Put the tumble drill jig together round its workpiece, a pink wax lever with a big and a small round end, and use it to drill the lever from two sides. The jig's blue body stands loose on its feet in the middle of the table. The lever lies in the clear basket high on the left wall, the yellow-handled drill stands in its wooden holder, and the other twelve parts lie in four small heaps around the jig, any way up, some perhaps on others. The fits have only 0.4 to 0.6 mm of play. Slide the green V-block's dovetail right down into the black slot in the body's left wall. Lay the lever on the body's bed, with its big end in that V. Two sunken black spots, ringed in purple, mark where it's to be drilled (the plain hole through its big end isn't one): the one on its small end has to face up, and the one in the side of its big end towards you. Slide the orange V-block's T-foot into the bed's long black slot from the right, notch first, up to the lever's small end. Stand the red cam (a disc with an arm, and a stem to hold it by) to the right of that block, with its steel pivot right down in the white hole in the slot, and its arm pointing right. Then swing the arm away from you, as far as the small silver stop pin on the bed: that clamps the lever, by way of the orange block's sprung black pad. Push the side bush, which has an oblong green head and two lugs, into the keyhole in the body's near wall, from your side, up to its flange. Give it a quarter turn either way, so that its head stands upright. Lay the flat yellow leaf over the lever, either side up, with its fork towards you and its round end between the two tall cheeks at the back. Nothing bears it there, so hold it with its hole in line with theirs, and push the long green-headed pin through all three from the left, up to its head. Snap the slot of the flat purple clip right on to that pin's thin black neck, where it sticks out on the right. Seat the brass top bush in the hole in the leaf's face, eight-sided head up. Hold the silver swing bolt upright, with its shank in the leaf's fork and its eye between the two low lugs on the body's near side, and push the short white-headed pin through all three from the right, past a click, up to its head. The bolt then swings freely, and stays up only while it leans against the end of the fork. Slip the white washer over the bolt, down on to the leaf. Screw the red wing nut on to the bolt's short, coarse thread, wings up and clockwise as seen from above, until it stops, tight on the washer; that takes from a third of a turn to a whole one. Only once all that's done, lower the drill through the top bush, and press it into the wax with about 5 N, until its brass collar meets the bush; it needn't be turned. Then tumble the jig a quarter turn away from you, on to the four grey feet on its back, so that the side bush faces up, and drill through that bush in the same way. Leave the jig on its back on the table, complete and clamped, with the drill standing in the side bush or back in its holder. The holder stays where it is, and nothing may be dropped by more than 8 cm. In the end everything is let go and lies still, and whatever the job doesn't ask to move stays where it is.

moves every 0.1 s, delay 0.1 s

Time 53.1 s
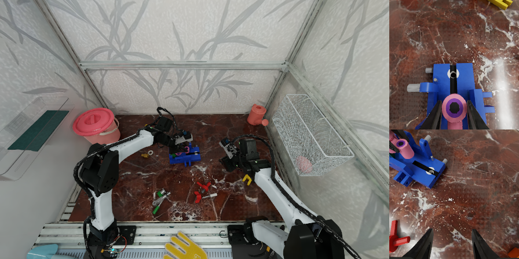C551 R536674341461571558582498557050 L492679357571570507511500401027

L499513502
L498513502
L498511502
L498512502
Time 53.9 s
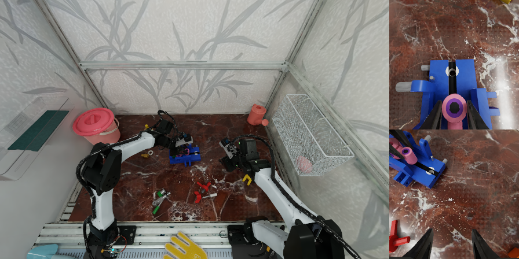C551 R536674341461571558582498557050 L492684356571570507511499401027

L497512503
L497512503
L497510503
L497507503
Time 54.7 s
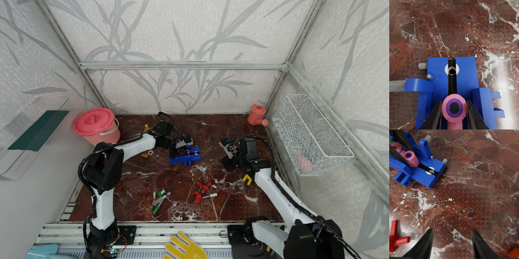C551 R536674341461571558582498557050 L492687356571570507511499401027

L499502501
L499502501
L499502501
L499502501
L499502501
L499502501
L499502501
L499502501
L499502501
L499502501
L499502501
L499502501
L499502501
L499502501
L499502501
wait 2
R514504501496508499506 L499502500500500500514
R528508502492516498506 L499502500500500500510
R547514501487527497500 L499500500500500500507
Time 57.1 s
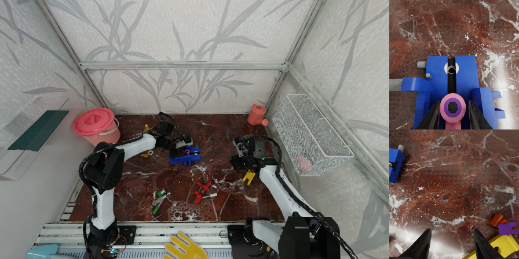C551 R555679341484581557597502524055 L492687356571570506510498401033

R550511483486533497500 L464463497
R540509483488527497500 L457454494502496501500
R533506484490523497500 L451449490502491502500
R526504487492518498500 L440451482502479503500
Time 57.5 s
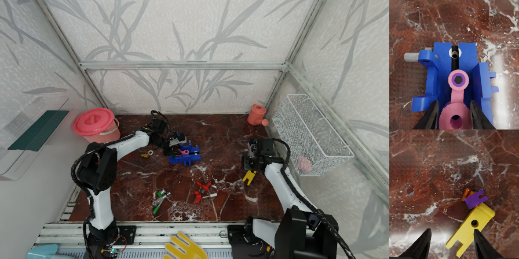C551 R570683337502588548600502493055 L481683357569572508514497401036

R522502489493515498500 L434458473501470503500
R515501492495511498500 L431468468500463502500
R509500495496507499500 L432472474502458500500
R505499496498504499500 L441479479503460498500
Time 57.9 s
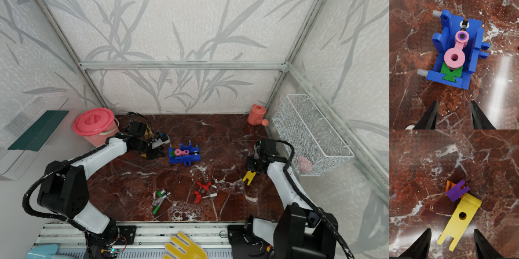C551 R575684334509590542598500479055 L457675348556578529547499412036

R504499497498503499500 L449484482504462497500
R504498498 L461488486505469496500
R503498498 L468490489505474496500
R503498498 L476489493506479495500
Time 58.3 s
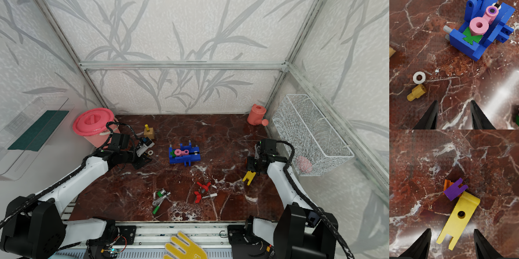C551 R576684333510590542597500478055 L443675343543579544571500430036

R502499499 L481489495506483495500
L490487497506489495500
L496486500506493496500
L500485502506496496500
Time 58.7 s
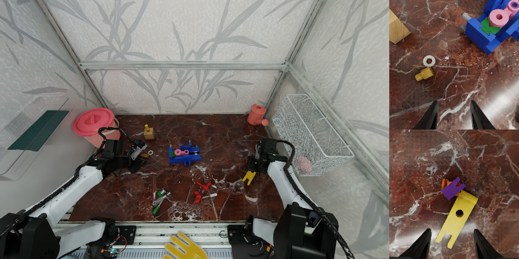C551 R576684333511591540597499477055 L437676341536578551582500442036

L502486502506498496500
L502486500506499496500
L503486500506499497500
L503488500505500497500
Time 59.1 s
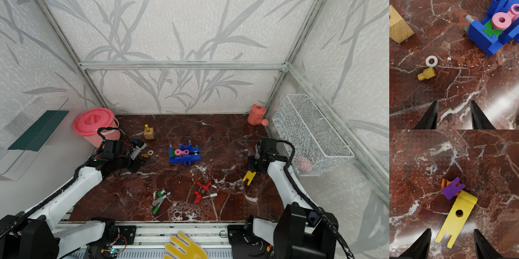C551 R576683333511591540597499476055 L437675342535577553583500444036

L503492501503500498500
L503498500
L502500499
L502500499
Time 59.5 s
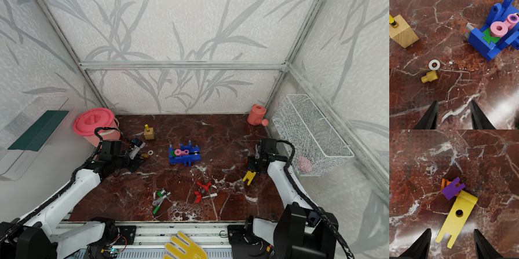C551 R576683333511591540597499476055 L437672342536574556584501445036

hold
hold
hold
R498500505500498500500
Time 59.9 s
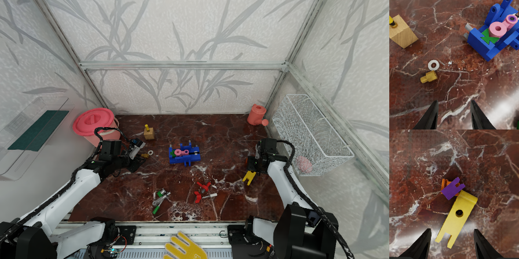C551 R576683333511591540597499476055 L437672342537574556583500445036

R496500510
R494500512500497500500
R495500511501497500500
R494499509501497500500
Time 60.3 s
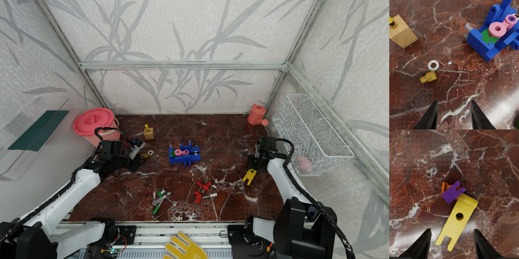C551 R576684335511591539597499477055 L437672342537574556583500445036

R494498509502497500500
R493498511502496500500
R493499511502496500500
R493499511502496500500
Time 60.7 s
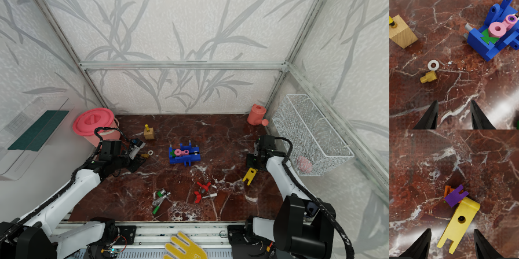C551 R576684337510591539598499478055 L437672342537574556583500445036

R494499509502497500500
R494498507502497500500
R495499505
R495499504
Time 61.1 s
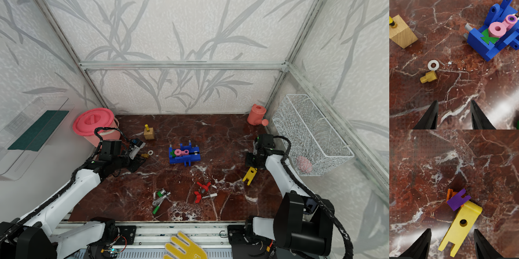C551 R575684338510591540598499479055 L437672342537574556583500445036

R496499504
R496499503
R497499503
R498500502
R498500501
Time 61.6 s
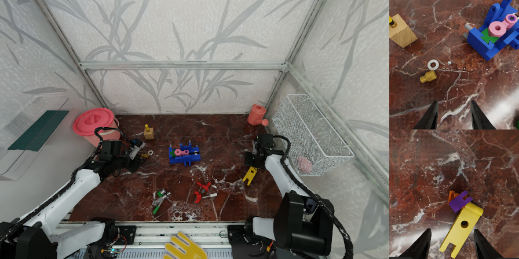C551 R575684339510591541598498480055 L437672342537575556583500445036

hold
hold
hold
hold
R499505500498510498480
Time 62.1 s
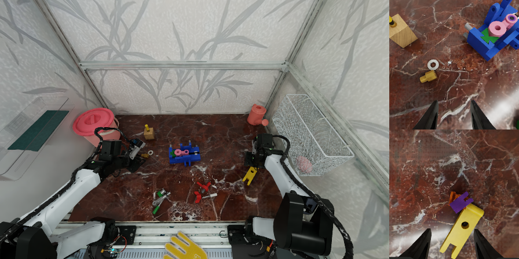C551 R574683340510590542598498481055 L437672342537575556583500445036

R499510500497520496480
R499513500499533493490
R504513500502543490500
R507508501509549487500
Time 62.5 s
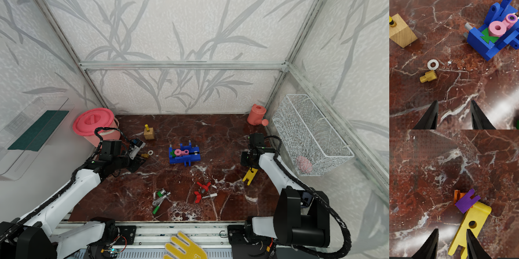C551 R570687340520591536593494464036 L437672342537575556583500445036

R510505501513552484500
R511499501518548484500
R512495501522544484500
R512490502523537486500
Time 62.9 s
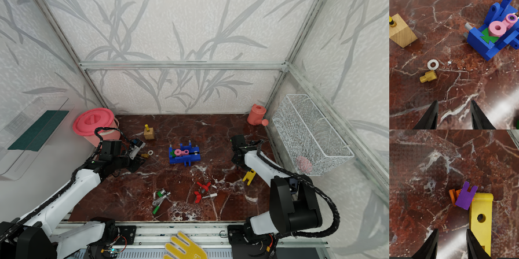C551 R568690342542585532574488434036 L437672342537575555583500445036

R512489502522531487500
R512490500518525489500
R511491499515520490500
R511491499511514491500
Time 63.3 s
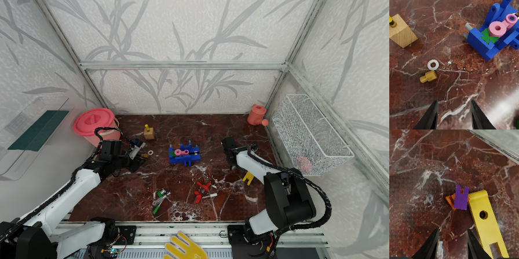C551 R568689344557575534554496416036 L437672342537575556583500445036

R510493498507510493500
R510494498504507494500
R510495497503505494500
R509495497502504494500
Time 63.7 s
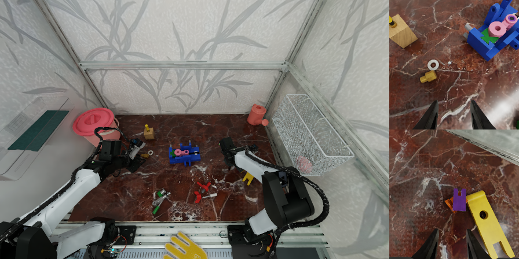C551 R568688344561571534548501412036 L437672342537575556583500445036

R509496497501504494500
R507497496500503495500
R505498496499502496500
R503499497
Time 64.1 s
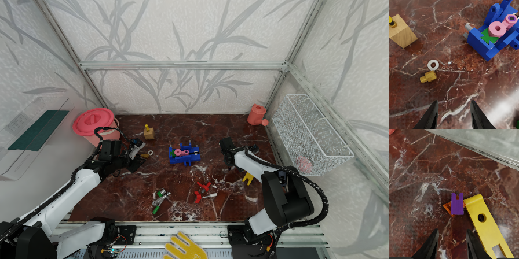C551 R570687344565568534545501411036 L437672342537575556583500445036

R502499498
hold
hold
hold
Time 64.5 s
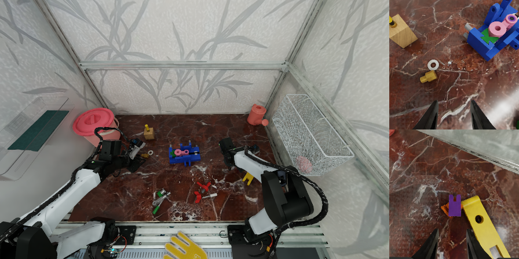C551 R571687344567567533545500411036 L437672342537575556583500445036

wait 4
R503504500
R507506500
R512511502
R513515503
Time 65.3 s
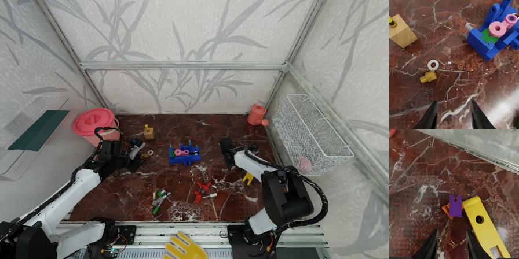C551 R571687344567567534545500411036 L437672342537575556583500445036

R513518502
R508516500
R506514501
R505513501
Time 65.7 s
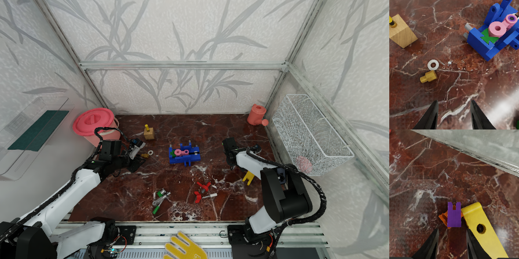C551 R575689346568566533544499410036 L437672342537575556583500445036

R506514500
R506515499
R506515499
R505514499
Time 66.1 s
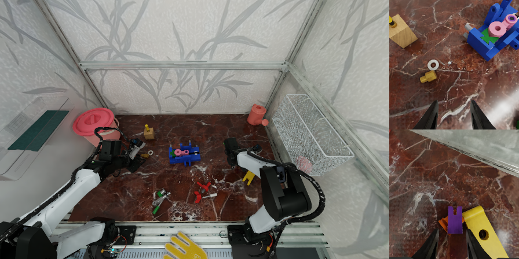C551 R577691347568565533544499410036 L437672342537575556583500445036

R503512498499499503500
R501511497499499503500
R500510497499499503500
R500510496
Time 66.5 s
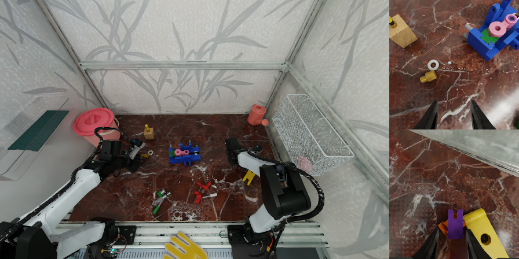C551 R578692347568565534544500410036 L437672342537575556583500445036

R500510495
R500510495
R500508496
R500504499
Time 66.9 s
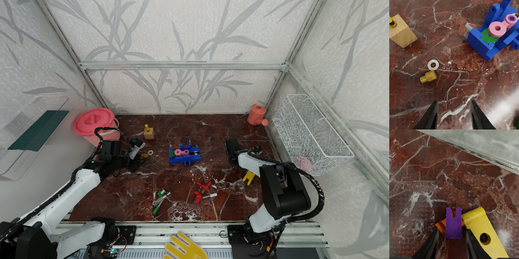C551 R578694346567567533545500411036 L437672342537575556583500445036

hold
hold
hold
R500500499500500499476
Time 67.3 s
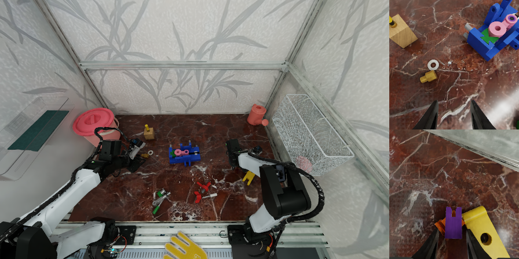C551 R577694347566568533545500411036 L437672342537575556583500445036

R500500499500500499476
R501500499500500499487
R501500499500500499491
R500499499500500499491
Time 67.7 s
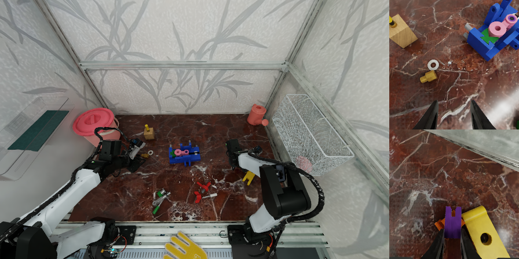C551 R577694347566567534545500411021 L437672342537575556583500445036

R500499499500500500491
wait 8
R498484500
R497468502
R485473511500499501490
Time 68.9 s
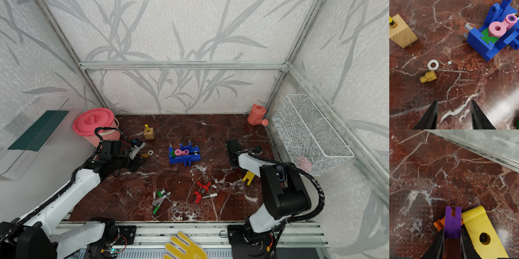C551 R578694345566568532545498411021 L437672342537575556583500445036

R473480524503499502490
R462496528502499502490
R469506521
R471511518500501501490
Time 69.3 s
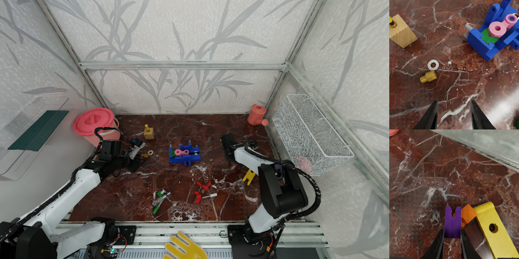C551 R570689351564569534548499412021 L437672342537575556583500445036

R473509516
R471507519503501501490
R479504516503501501490
R483503514503501501490
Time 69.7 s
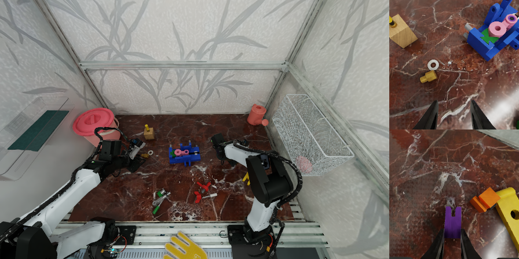C551 R561694355563570534549498413021 L437672342537575556583500445036

R485502512
R483504512
R483504512
R488502510
